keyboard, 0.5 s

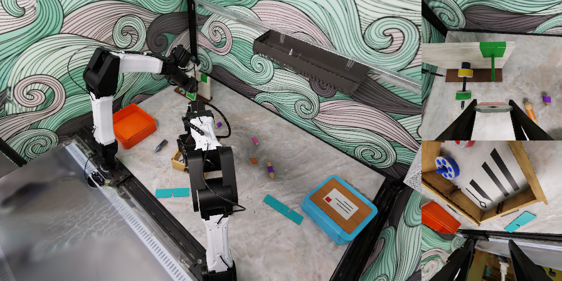R -100 705 504, -40 91 11, 37 27 -89, 60. L -92 687 899, 35 80 48, 78 3 -62, 55. Camera 821, 0 77 64, 100 0 0

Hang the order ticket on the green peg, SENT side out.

R> a21 f36 s48 k7 e10 l11 x1 L> d11 f4 w14 x10
